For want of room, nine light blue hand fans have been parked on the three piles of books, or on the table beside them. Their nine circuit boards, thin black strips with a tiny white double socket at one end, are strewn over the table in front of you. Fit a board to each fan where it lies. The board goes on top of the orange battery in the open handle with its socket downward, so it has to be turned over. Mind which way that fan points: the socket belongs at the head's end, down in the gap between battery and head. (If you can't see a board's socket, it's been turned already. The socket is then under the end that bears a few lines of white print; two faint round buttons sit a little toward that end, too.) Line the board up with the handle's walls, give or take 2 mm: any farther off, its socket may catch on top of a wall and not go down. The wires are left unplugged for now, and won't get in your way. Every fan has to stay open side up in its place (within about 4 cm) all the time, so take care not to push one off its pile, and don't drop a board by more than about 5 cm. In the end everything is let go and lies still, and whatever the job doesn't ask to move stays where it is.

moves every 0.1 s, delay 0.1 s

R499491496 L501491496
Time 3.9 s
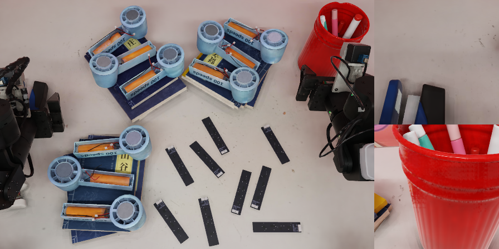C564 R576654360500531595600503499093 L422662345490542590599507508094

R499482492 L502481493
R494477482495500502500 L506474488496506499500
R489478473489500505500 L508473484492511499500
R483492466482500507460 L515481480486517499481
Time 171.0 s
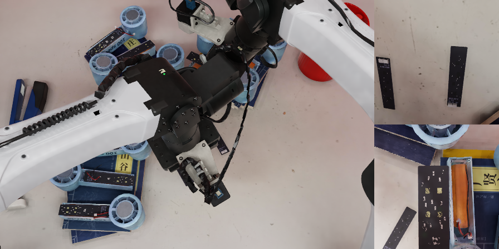C564 R516639349473594521553496585018 L503652311512599510414516451044

L490510490494501507500
L490510490494501507500
L490510490494501507500
L490510489494501507500
L491509490495501506500
L493505492496500504500
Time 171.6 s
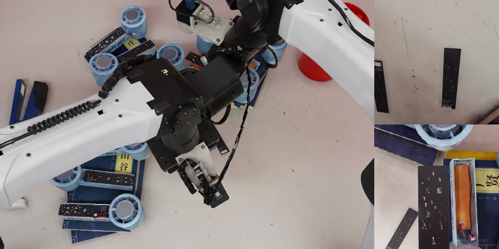C564 R515639348472594520553498585018 L502653310509599507414511451044

L495503494497500503500
L496503494497501503500
L496503494498501503500
L496503495498500503500
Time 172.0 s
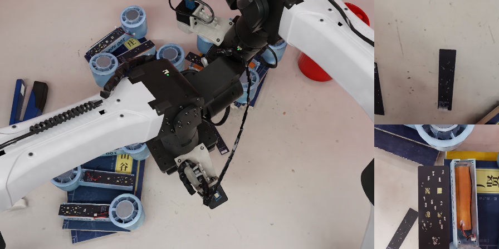C564 R515639348472594520553498585018 L501653309508599507414511451044

L497503495498500502500
L496503495498500503500
L496503495498500502500
R497504513498500499490 L495517498497500504500
R495508525497500498490 L494531500496500505500
R494516531495499497490 L494544501495500506500
R500522525494499496490 L493549499495501507500
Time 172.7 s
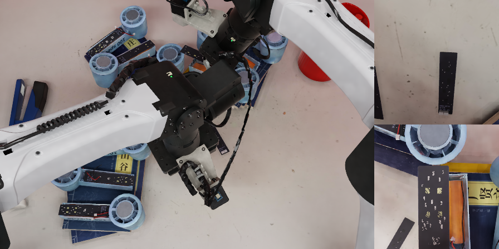C564 R512639354472594520553498585018 L502657309507600506414509451044

R505518514494499496490 L494539499496501505500
R509516503495498497490 L495531500497501504500
R510513498496498498490 L495525500498501503500
R511513496496497498490 L494525499497501503500
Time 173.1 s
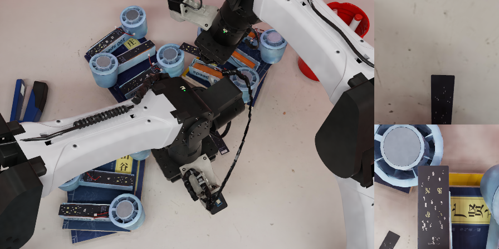C564 R512645360475596515553501585018 L502667310503600503413504451044

R511515496496498498490 L492525498497501504500
R510515497497498498490 L491522498497501504500
R508515497497498498490 L491518497497501504500
R507513497 L491517497497501504500
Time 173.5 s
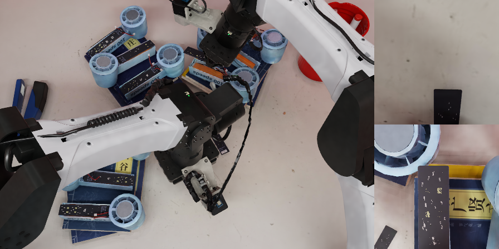C564 R515648359476596512553503585018 L503673310502600502413503451044

R507512497 L491517497497501503500
R508512496 L490519496497501503500
R507507497 L490518496497500503500
R505499500502498501490 L490515496497500503500
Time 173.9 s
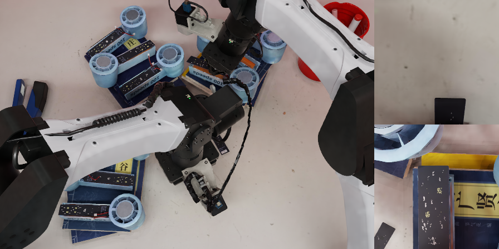C564 R516654358478597509553504585018 L503675310502600502413503452044

R503493501503498502490 L491512496497500503500
R503492501503499501490 L490510496497500503500
R503492501503499501490 L490510495497500504500
R503492501503499501490 L490510495497500504500
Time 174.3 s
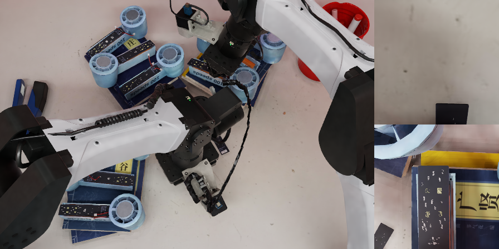C564 R517655358477597508552505585018 L503676310502600502413503452044

R504492500503499501490 L490510495497500504500
R504492500503499501490 L490509495497500504500
R504492500503499501490 L490509495497500504500
R504492500503499501490 L490509495497500504500
R504492500503499501490 L490509495497500504500
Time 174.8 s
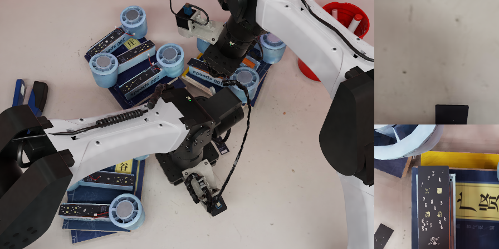C564 R517655358477597509552505585018 L503676310502600502413503452044

R504492500503499501490 L490508495497500503500
R504491500503499501490 L490507495497500503500
R504492500 L491506496498500503500
R504492500 L491506496498500503500
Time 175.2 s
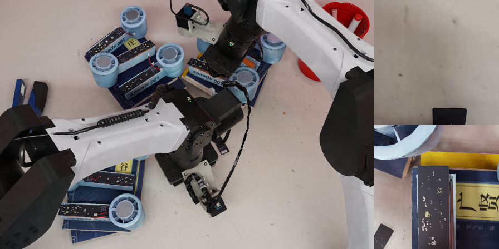C564 R517655358477597509552505585018 L502677310502600502413502451044

R504492500 L491506496498500503500
R504492501 L491506496498500503500
R504492500 L491506496498500503500
R504492501 L491506496498500503500
R504492500 L491506496498501503500
R504492500 L491506496498500503500
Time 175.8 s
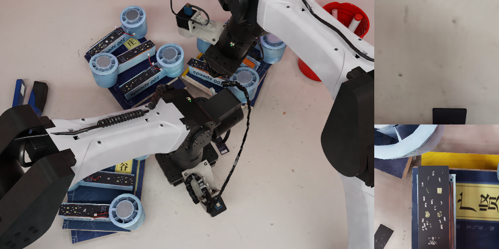C564 R517655358476597509552505585018 L502677310502600502413502452044

R504492500 L491506496498500503500
R504492500 L491506496498500503500
R504492500 L491506496498500503500
R504492501 L491506496498500503500
R504492500 L491506496498500503500
R503492501 L491506496498500503500
R502493500 L491506496498500503500
R501494500 L491506496498500503500
R501494500 L491506496498500503500
R501494500 L491506496498500503460
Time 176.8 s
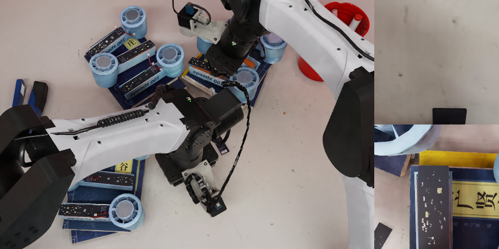C564 R517654358476597510552504585018 L502677310502600502413502452044

R500493500 L491506496498500503460
R500493500 L494505497498501502478
R500494500 L495505498498501501483
R501494500 L495505498498500501483
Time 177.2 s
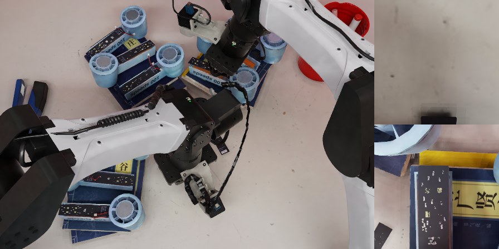C564 R517654358476597510552504585018 L502677310500600501412501452019

R500494500 L495505498498500501483
R501494500 L495505498
R500494500 L495505498
R500494500 L495505498
R500494500 L495505498
R501494500 L495505498
R500494500 L495505498
